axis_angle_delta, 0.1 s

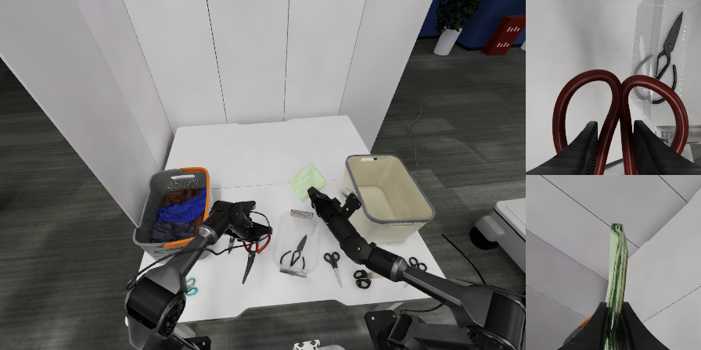R 359 -106 363, 95 29 -10, 9 -56 -83, 7. L 300 92 207, 14 -28 -95, -21 -94 25, 25. Camera -94 70 936, 69 -3 -73, -7 -100 -3

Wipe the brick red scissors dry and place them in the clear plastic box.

right position: 1.8 -2.6 0.4; rotation: -0.51 -0.15 -0.85 5.4; gripper: 0.0
left position: -0.1 -0.7 0.0; rotation: 0.23 -0.27 -0.94 6.8; gripper: 0.0
